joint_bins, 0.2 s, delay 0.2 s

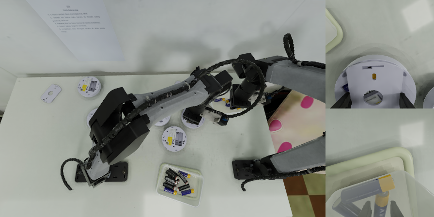R joints 13 102 63 -57 -1 113, 267 -244 22, -12 -1 -99, -98 17 11, 24. L joints -58 124 100 -63 7 62, 213 -64 52, -7 -11 -99, -86 50 0, 59. Camera 43 73 624, 33 -1 -94, -2 -100 0

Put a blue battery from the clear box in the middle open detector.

128 128 128 128 128 128 20 128 128 128 129 128 128 197
